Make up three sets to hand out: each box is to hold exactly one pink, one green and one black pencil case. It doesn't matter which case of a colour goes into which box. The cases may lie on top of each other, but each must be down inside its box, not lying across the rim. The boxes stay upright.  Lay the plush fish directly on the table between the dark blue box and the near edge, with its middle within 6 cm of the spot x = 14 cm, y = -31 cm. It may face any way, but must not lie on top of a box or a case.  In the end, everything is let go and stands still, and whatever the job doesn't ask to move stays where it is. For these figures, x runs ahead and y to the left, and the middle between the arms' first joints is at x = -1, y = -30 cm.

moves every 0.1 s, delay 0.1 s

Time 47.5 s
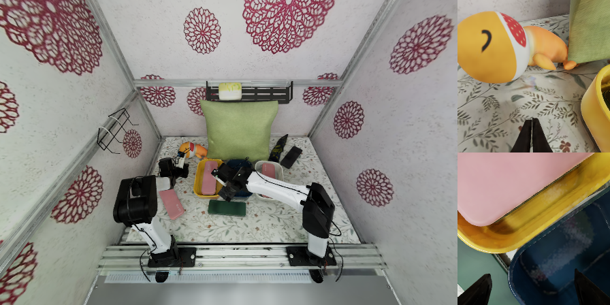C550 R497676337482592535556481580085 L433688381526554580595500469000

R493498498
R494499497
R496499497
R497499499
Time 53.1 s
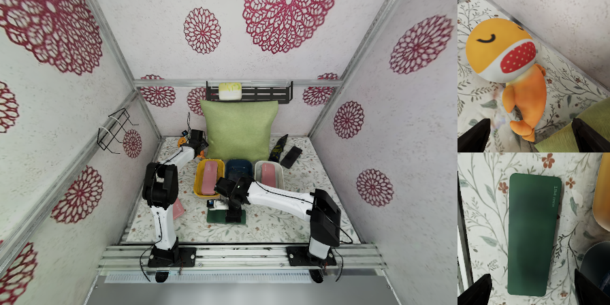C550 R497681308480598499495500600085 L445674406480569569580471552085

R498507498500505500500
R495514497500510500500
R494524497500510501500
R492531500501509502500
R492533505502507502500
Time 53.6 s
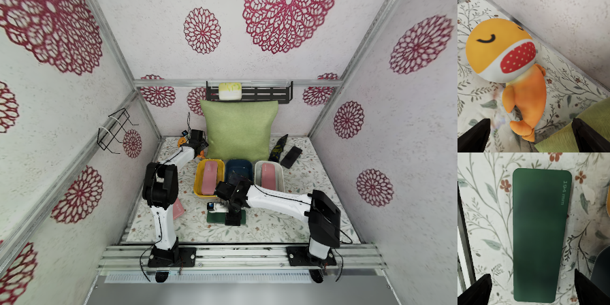C550 R498684305481598498498502600085 L445674406480569569580471552085

R492533507502505502500
R491530509502504501500
R493529508502503500500
R494521507502503500500
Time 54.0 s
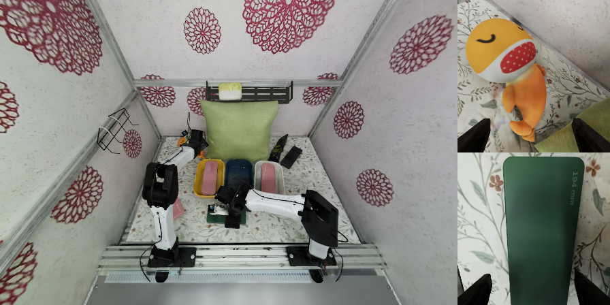C550 R497693305480598498502502600085 L445674406480569569580471552085

R495515506502503500500
R496511506502503500500
R497510505502503499500
R499510505501502498500
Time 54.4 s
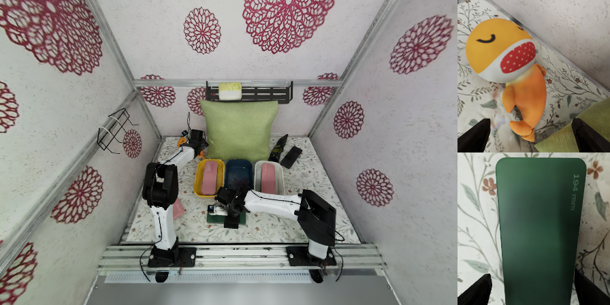C550 R496695305478598499503501600085 L445674406480569569580471552085

R499510505501502498500
R499509504
R499505504
R498501503
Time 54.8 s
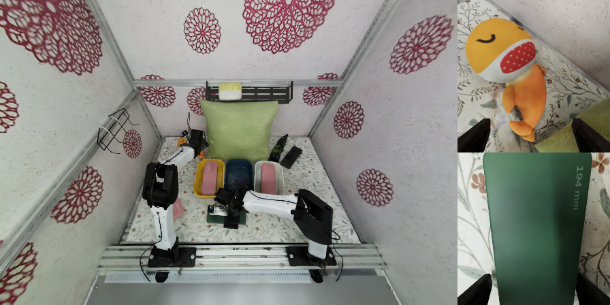C550 R496697306480598500504501600085 L445674406480569569580471552085

R498499502
R499499501
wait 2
R499499500500500500495 L496501498504501500500
R499499500500500500495 L491503496508503500500
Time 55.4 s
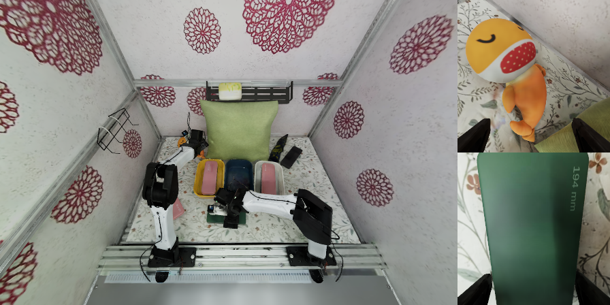C550 R496698306480598501504500600084 L445674406480569570580471552085

R499499500500500500492 L488505494511504500500
R499499500500500500492 L487496493513505500500
R499499500500500500492 L495477501515504499500
R500499500500500500492 L501466506515503499500
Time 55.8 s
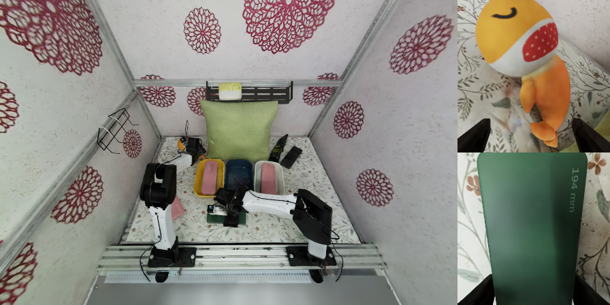C550 R496697306480598501504500600074 L440684402480568570582472550085

R501500500500500500492 L505472513512503498500
R501500499500500500492 L505486513508502499500
R501500500500500500495 L504500516505502499500
R501500500500500500495 L503510522504501499500
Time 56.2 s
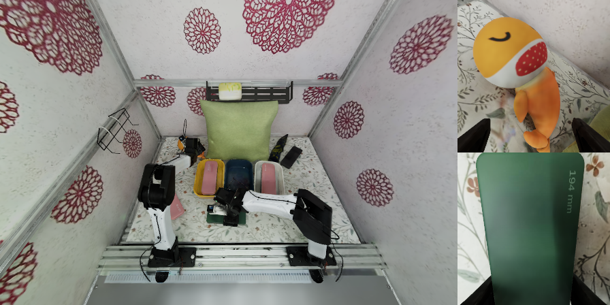C550 R496697307480598501504500600070 L440680406482562577582467546085

R501490499500500500506 L502520524503501499500
R501480499 L501524524
R501462500 L501519521
R500446500 L501512521503501499500
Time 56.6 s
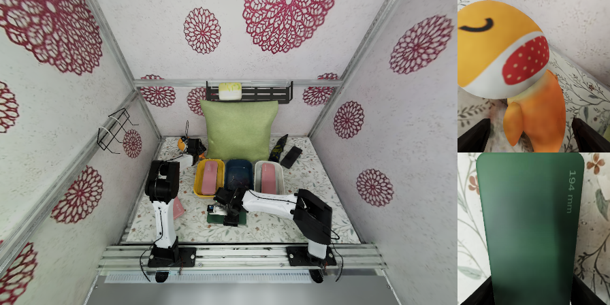C550 R496696306481598500505501600070 L440688412482562576582467546085

R501436502501511502500 L502506518504501499500
R504432503500521502500 L502504516504501499500
R512437513500534501500 L502502510503501499500
R517444523499543500500 L502500506
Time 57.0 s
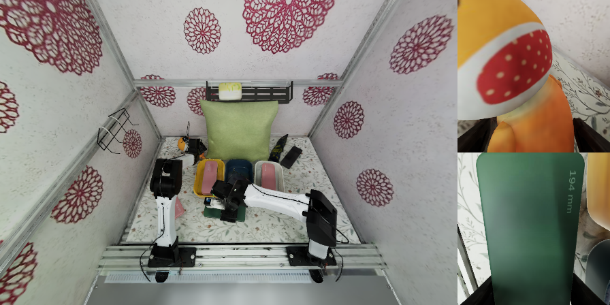C550 R494680308479598503515500599070 L439692417482561577582466546085

R523460536498549499500 L502497504502501499495
R527472548499553499500 L503496504502501499495
R529488554499555498500 L502496503502501499492
R527501554498554498500 L502498502502501500492
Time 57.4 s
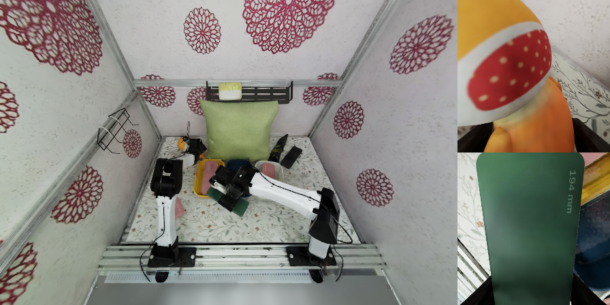C550 R498667319481597512558502582070 L440692418482560578582466545080

R525510554498554498500 L501499501501501500492
R524511554499554498500 L501501500500501500492
R521508553500552499500 L501502499500501500492
R520507551501549500500 L500502499500500500492
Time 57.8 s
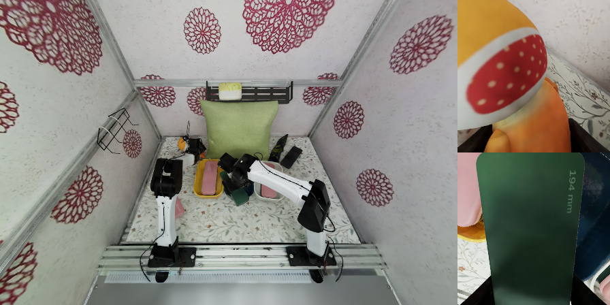C550 R504670336491598516591502541070 L440692419483559579583465544068

R517508543501539500500 L500502499500500500492
R516509536502531500500 L500502498499500500492
R511513528503519500500 L500502498499500500492
R507517524504511501500 L500502498499500500495
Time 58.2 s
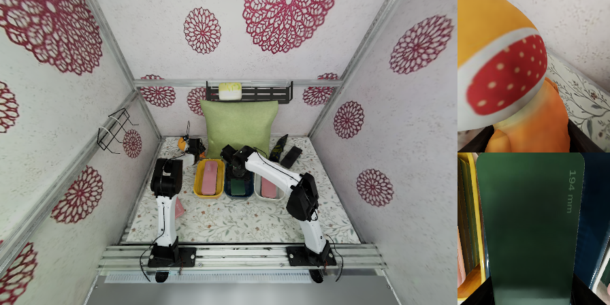C550 R508674349497598518600502504070 L440692419483559579583464544063

R503522519504505501500 L500502498499500500495
R502529514504503501500 L500502498499500500506
R502535510503502500500 L500502498
R502536509503502500500 L500502499
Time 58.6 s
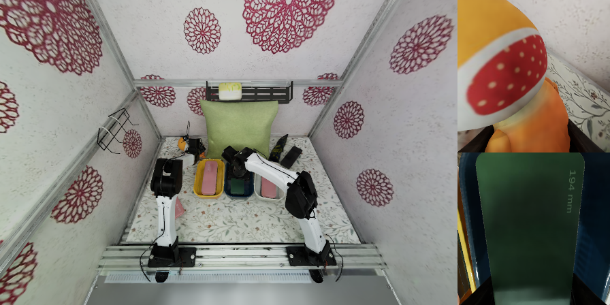C550 R509680353497598520600503498070 L440692419484559579583464544063

R501534509503501500500 L500502499
R501533508
R504530505501501498500 L500502499
R507528502500501497500
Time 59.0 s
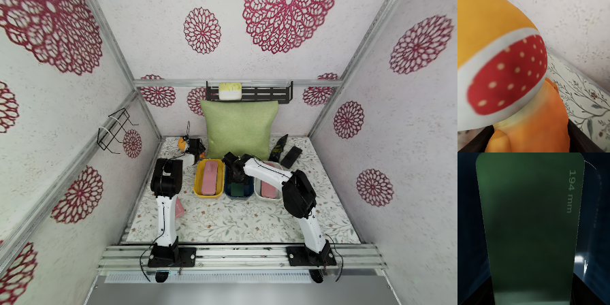C550 R509691353497598519600503498070 L440692419484559579583464544063

R506518502
R506511502
R505505503
R505504503
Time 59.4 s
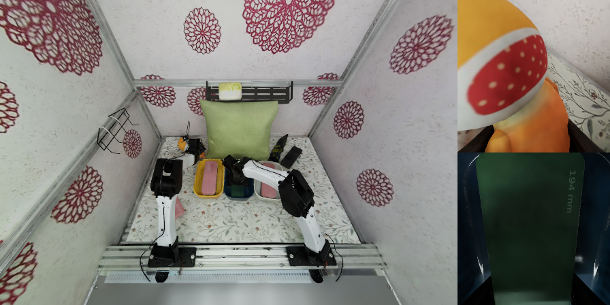C550 R510696353498598518600502497070 L440692419484559579583464544063

R505505503
R505504502
R505504502
R505503502
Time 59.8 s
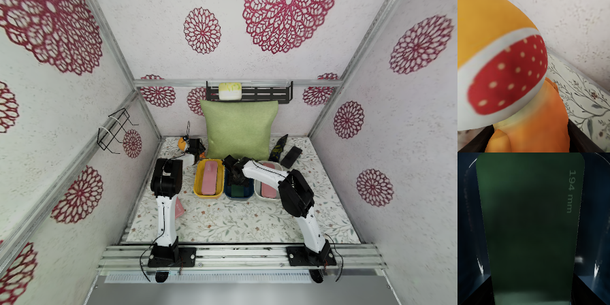C550 R510696353499598519600502497070 L440692419484559579583465544063

R504502502
R503502501
R502502500
hold
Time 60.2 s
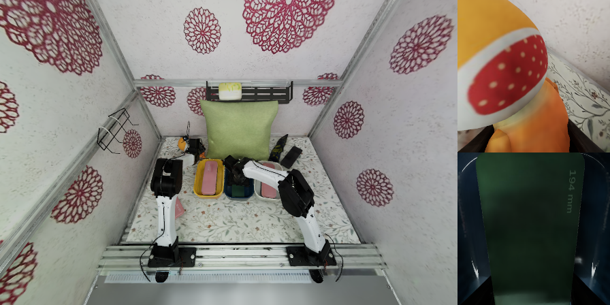C550 R511696353500598520600501497070 L440692419484559579583465544063

hold
hold
R500501499499500500516 L500491496
R500500499499500500516 L501481493
R500491499499500500511 L502464487
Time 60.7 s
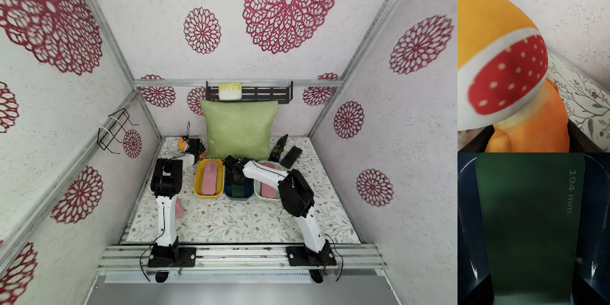C550 R511697354500598520600501497080 L440692418484560579583465544063

R500480499 L504447481
R499460500 L505431479
R497442501 L506418482505499499500
R503429503502503502500 L507413483507499499500
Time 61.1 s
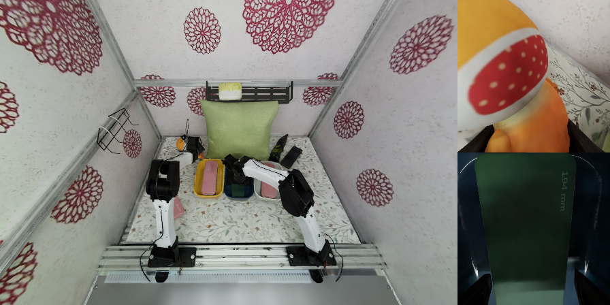C550 R511693354501598519600499496085 L439685412483564575583468546063

R511424503503506502500 L508415482507499499500
R534433509502510501500 L510418480507504500500
R552440516503513501500 L510416478507508500500
R567454524504514502500 L521422465508518499500
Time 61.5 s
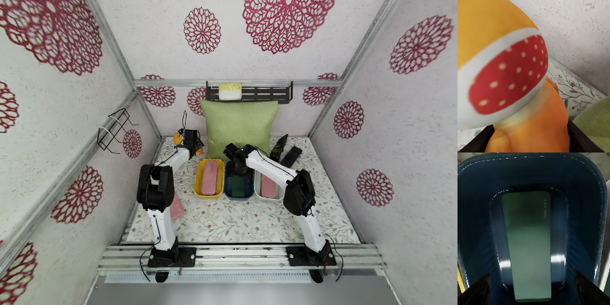C550 R515677358501598520600501490085 L441668406485565575584468545063

R570464529506514502500 L533429452508528499500
R569477530507512502500 L544450439507535500500
R564486531508511502500 L551468435506539500500
R561491534509510502500 L557482434506541500500
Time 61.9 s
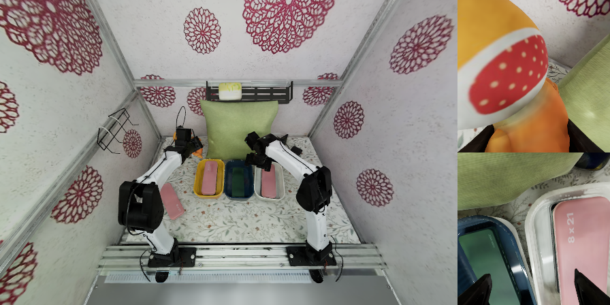C550 R539672367506598519596500470085 L448654390504564577591466524062

R560489538510509502500 L560486435507542500500
R560487540511509503500 L560484435508543499500
R561488540511509502500 L559481435509543498500
R561492540510509502500 L558481434510543497500
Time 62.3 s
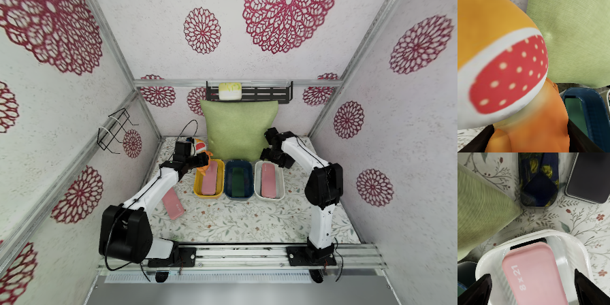C550 R562674378508597522590502456085 L464657368533566567593465489062

R560496540509509501500 L557484432509543497500
R559500542509509501500 L557487430508543497500
R558500544509509501500 L556488429508542497500
R552500541508508502500 L555489427508542496500
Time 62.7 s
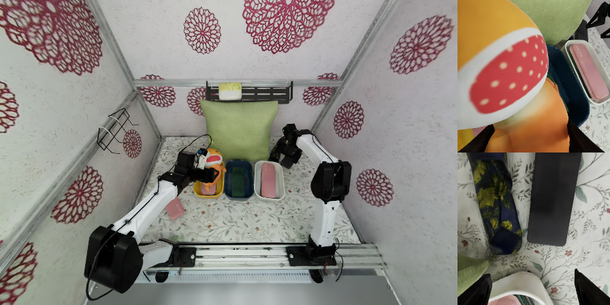C550 R585676388512596525582505442085 L480658347558565549580464453062

R547499539508507502500 L553490426507542496500
R530502529507504502500 L551492426506541495500
R517505520506502501500 L550494426506541495500
R503500513505499501500 L547500429505539494500
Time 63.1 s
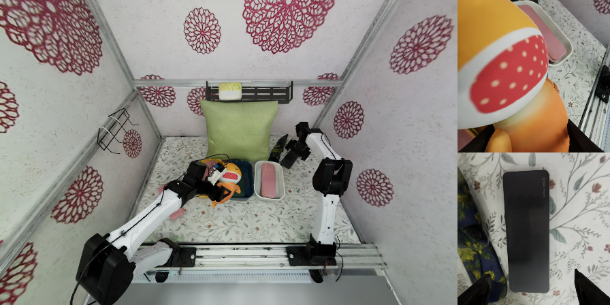C550 R603680397515595527574508433085 L496661324573565521554463424062

R496495512505498501500 L544504433505538494500
R494495509504498501500 L535506447505530493500
R494495508504498501500 L530508460505524493500
R494495508504498501500 L524507473505515492500
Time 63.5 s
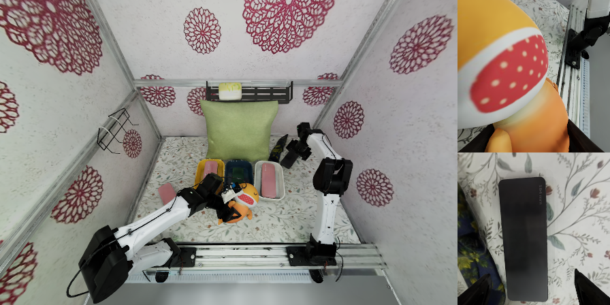C550 R604681398515595528573509433085 L508667303575565493524462411062

R494495507503498501500 L523504481506509491500
R495496505503498501500 L521504486506505490500
R495496504 L520505490506502491500
R496496503 L518508496506500491500
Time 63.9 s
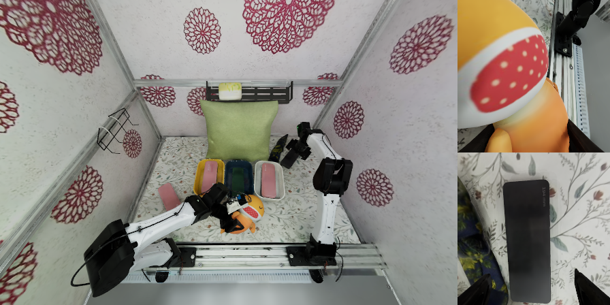C550 R604681399514594530573510433085 L511674295575565485515461409062

R497497501 L517509500505499492500
R498498500 L516510503505499492500
R500498499 L516510504506499491500
R500498499 L515511505506499491500
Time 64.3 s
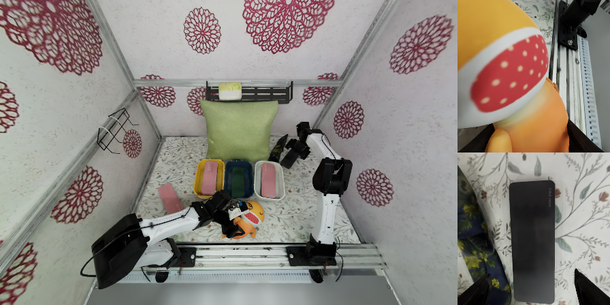C550 R603681400513594532574512434085 L513685292574565484515461409062

R501498499 L514510506506499491500
R501497500 L514506508506499491500
R500497500 L512505507505499492500
R500497500 L508503504503499494500
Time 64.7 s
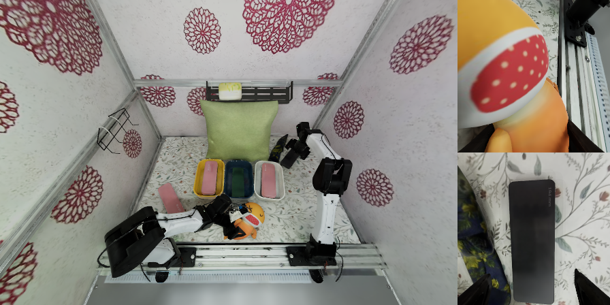C550 R603681400513594531574512434085 L515691293577563486513463408062

R501497500 L505500502502499496500
R501497500 L502498500
R500497500 L502498500
R500497500 L502498500
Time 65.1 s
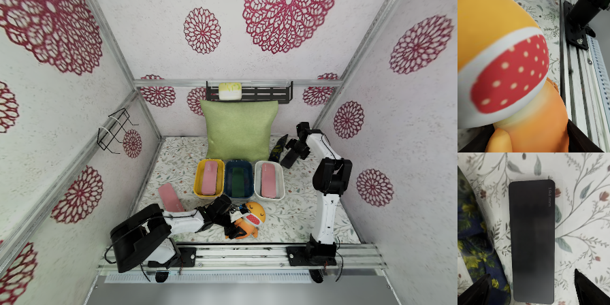C550 R603681400513594531574512434085 L516692293579561487512464407062

R500497500 L502498499
R500497500 L501498499
R501497500 L501498500
R500497500
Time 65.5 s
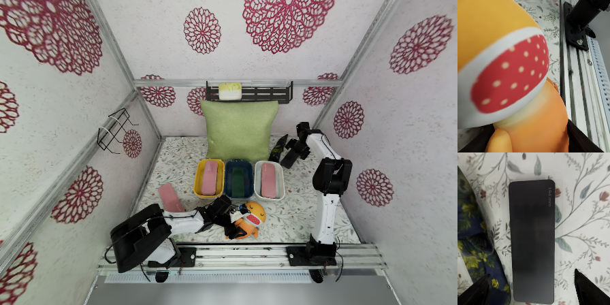C550 R603681400513594531574512434085 L516692293579560488513464407062

R500497500
R501497500
R500497500
R500497500
R502504504 L500498500501501500524
R504510508 L500498500501500500524
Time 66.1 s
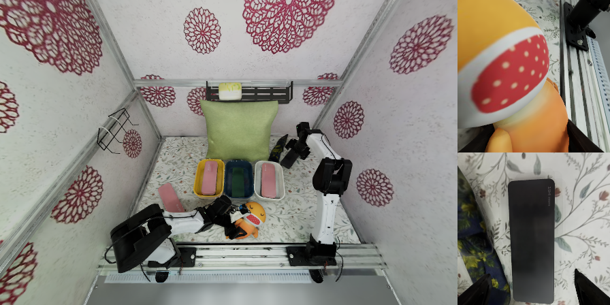C550 R603681400513594531574511434085 L516692293579560488513464407062

R506519512501499499500 L500498500500501500514
R508528516 L501497500
R508534516 L501497500
R507540513 L502497500
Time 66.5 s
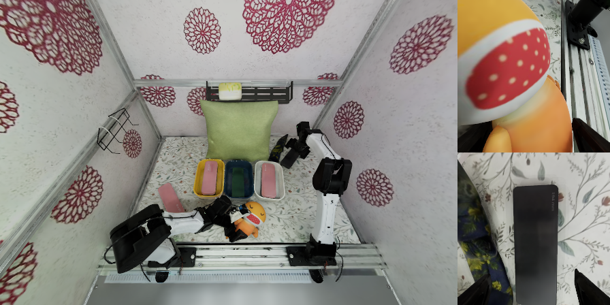C550 R603680402513593534575513435085 L516693293578561488514464408085

R507539511 L495490501
R507536510 L488484502
R507536509 L473474505
R508536509 L460469506
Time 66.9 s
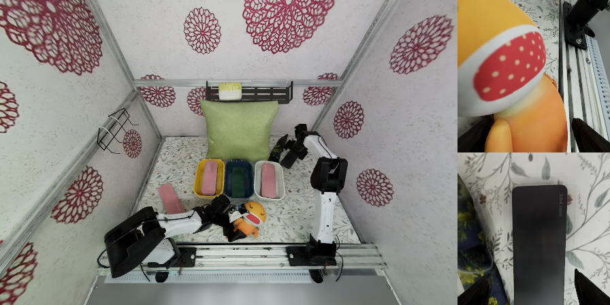C550 R603687405513593534576512436085 L513689294579560489513466407085

R508531507 L446468506495490505500
R507527505 L438468503490480510500
R507523503 L431475504486470515500
R507521503 L425484509482463519500
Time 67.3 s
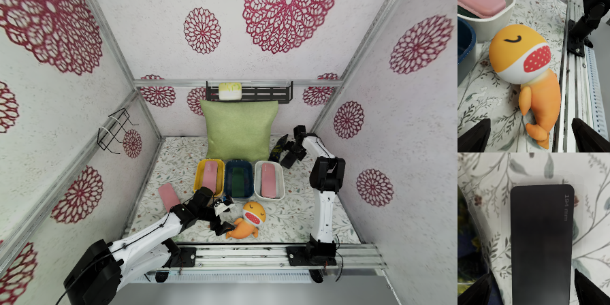C550 R603690406513593534576512436085 L498675299580560502526468409085

R507520503 L419502514478458521500
R507521502 L416512516476456522500
R506519501 L416518516476456521500
R503513500 L419517517478457519500
